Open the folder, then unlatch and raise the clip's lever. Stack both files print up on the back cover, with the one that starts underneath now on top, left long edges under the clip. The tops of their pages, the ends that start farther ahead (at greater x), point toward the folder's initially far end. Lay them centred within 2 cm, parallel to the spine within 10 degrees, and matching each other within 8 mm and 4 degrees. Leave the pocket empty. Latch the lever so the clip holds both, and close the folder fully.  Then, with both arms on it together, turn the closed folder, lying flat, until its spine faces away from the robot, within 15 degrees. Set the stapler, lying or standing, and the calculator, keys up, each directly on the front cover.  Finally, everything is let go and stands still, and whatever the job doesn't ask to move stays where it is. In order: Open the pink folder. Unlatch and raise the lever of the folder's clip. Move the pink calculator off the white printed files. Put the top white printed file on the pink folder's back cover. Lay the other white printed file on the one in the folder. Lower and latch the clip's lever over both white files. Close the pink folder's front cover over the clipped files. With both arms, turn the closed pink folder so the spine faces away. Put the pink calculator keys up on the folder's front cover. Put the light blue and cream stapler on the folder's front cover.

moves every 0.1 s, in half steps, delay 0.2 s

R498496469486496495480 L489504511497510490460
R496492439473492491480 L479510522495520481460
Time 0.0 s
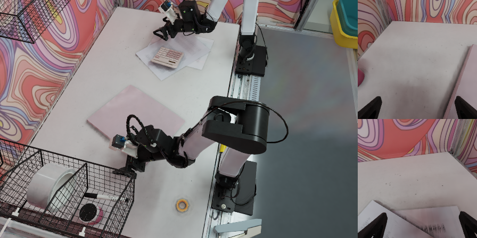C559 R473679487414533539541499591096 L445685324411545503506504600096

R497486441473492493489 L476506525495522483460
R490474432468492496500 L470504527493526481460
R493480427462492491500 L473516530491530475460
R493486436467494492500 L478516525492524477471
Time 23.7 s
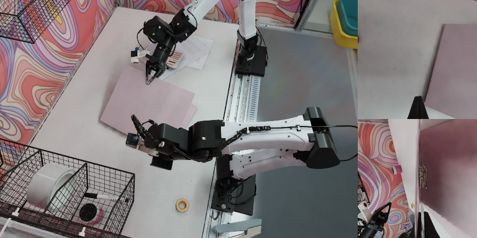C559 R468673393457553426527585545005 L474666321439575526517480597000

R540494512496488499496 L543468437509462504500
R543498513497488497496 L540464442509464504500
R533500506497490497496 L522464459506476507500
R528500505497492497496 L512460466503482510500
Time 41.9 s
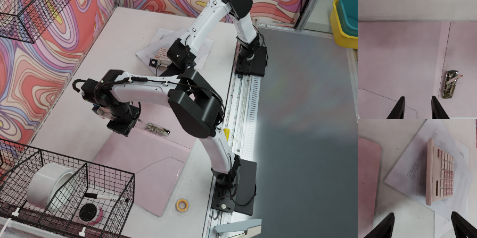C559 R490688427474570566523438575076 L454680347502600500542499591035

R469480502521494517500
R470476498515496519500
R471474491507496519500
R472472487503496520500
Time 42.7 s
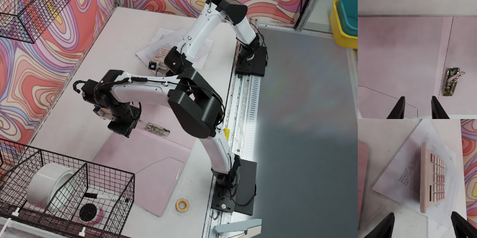C559 R489689430473561575521428566076 L455680346503600499542499591035

R485488492501496510500
R491494496500498506500
R493498498
R495498497
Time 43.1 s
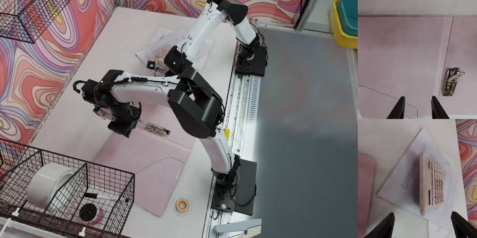C559 R487686429469559575524429566076 L455680346503600499542499591035

hold
hold
hold
hold
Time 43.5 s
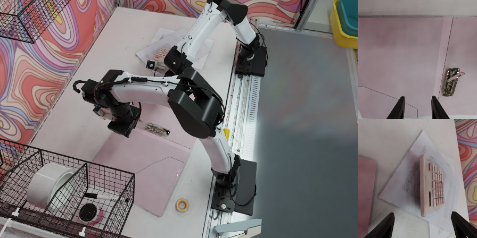C559 R486686429467558574525429566076 L455680346503600499542499591035

R499506513498502501466
R498512525498502501466
R498520538499502498482
R495520545
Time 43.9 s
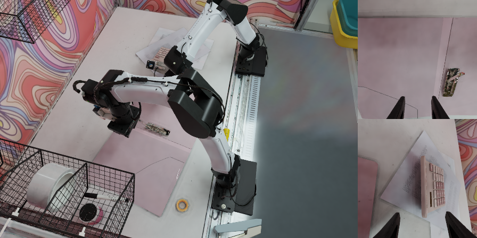C559 R486687429467559574526430567052 L455680346503600500542499591035

R489514542
R486510533
R486506526
R487502522
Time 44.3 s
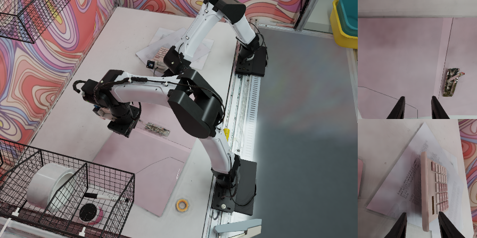C559 R485692435469559575525429566043 L455680346503600500542499591035

R492496517
R492494517
R494496516
R495498520
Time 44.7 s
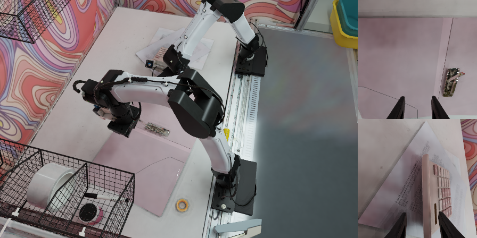C559 R484694437469559574525430567043 L455680346503600500542499591035

R496500522
R495498520
R498494515
R499492511
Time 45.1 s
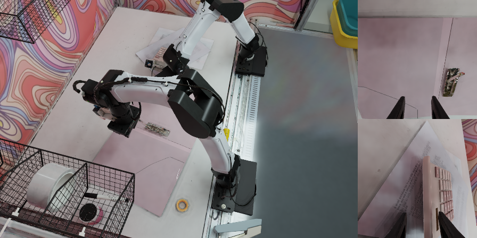C559 R483696439468559574525430567043 L455680346503600500542499591035

R503492510
R503492510
R503492510
R503490510
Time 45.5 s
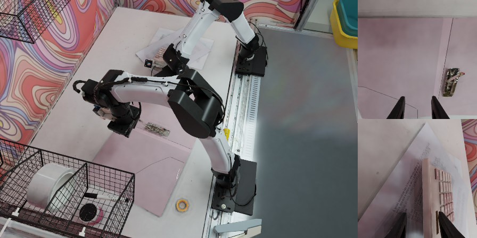C559 R482696439468559574525430567043 L455680346503600500542499591035

R502492508
R501494504
hold
hold
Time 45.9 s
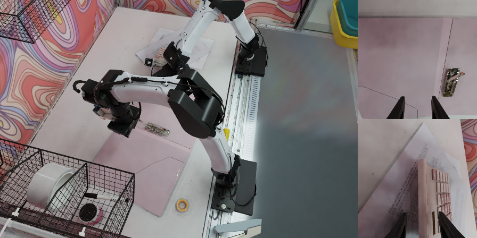C559 R482695440468559574525430567043 L455680346503600500542499591035

hold
R500500500500502500460
R500500500500502500460
R500500500500502500479
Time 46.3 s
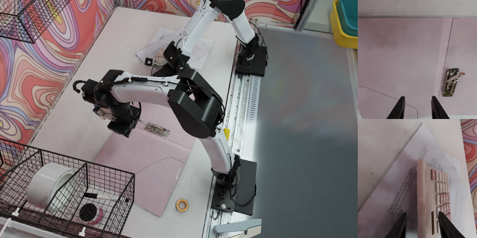C559 R483694440468559574525430567032 L455680346503600500542499591035

R499502498498502501492
R499502498498502501492
R499502498498502501492
hold
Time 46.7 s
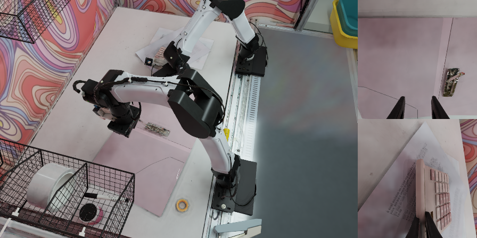C559 R483694441468559574525430567009 L455680346503600500542499591035

hold
hold
hold
hold
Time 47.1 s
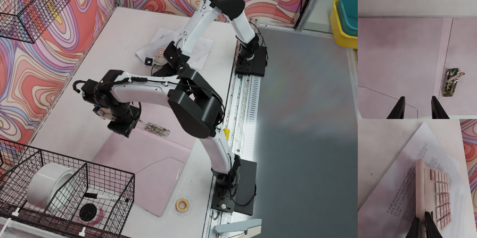C559 R483694440468559574526430567009 L455680346503600500542499591035

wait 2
R501486502
R500470500
R490444515502498499492
R481422528500494500492
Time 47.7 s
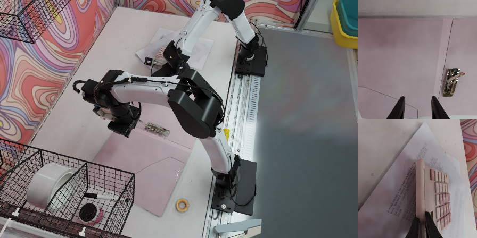C559 R482694440468559574526430567009 L455680346503600500542499591035

R463420547501480502492
R452426559501466502492
R458452544502466501492
R447472543504460501492
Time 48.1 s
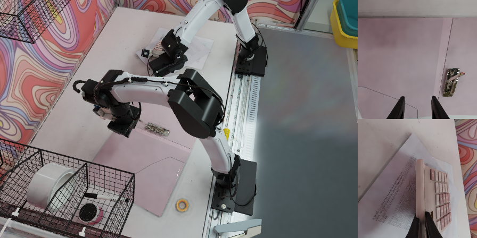C559 R480685445467560572525431568009 L455680346503600500542499591035

R432482541502454501492
R440484531501458504492
R429476536500456508492
R418472534499450513492
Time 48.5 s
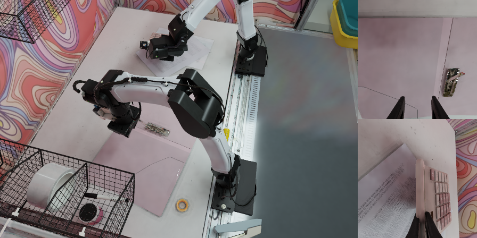C559 R476683456460562568510430570009 L455680346503600500542499591035

R428474524497456513492
R421472530498454515492
R413470532496450518492
R423470523497454519492
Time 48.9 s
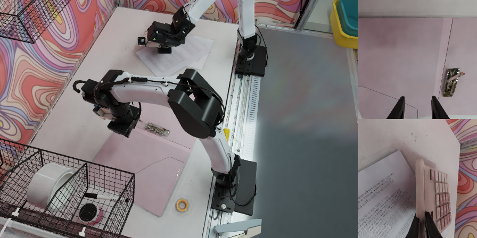C559 R470685465452564560497431572009 L455680346503600500542499591035

R420470528499452521492
R415470529499448521492
R422470519499452521492
R421480523499452521492
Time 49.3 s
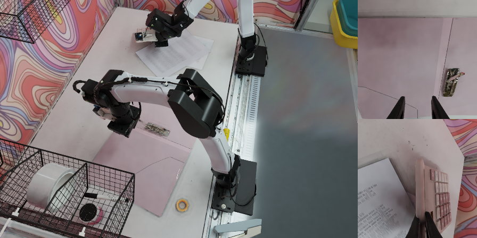C559 R463686474444566549484433573009 L455680346503600500542499591035

R422488519501452518492
R420490517501452520492
R427474505502462522492
R426460503503466526492
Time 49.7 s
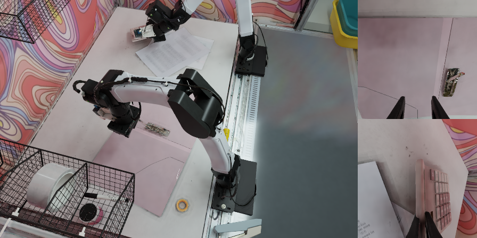C559 R458688480438568539474435571009 L455680346503600500542499591035

R430458500503468528492
R432462502503468526492
R439466504502472524492
R442464507502476524492
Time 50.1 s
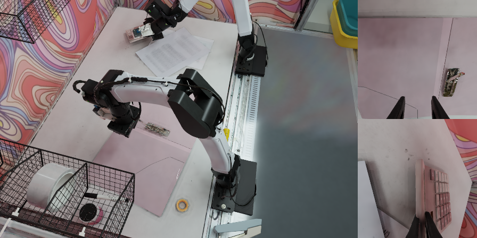C559 R453691484434569529464437569009 L455680346503600500542499591035

R445466502502476524492
R448468499504478524492
R448470499504478522492
R452470498504480522492
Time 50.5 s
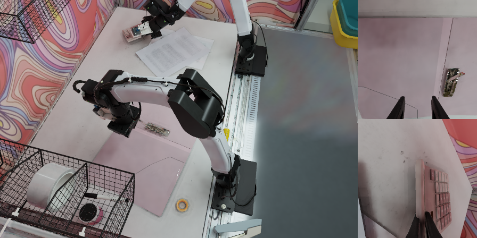C559 R450692487431569524461437567009 L455680346503600500542499591035

R455470495504482522492
R462470491503484520492
R464468489503486520492
R464468489503488520492
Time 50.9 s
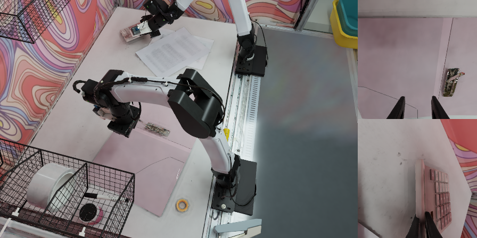C559 R449692488430568522459437565009 L455680346503600500542499591035

R464468491503488520492
R467468492503490520492
R470468498503494518492
R475468500502496516492
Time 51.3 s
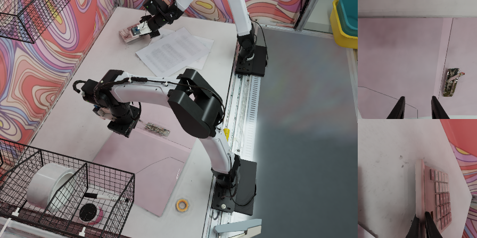C559 R448692487428567519457436564009 L455680346503600500542499591035

R480472503504498514492
R486480504503500510492
R495490503
R499496502
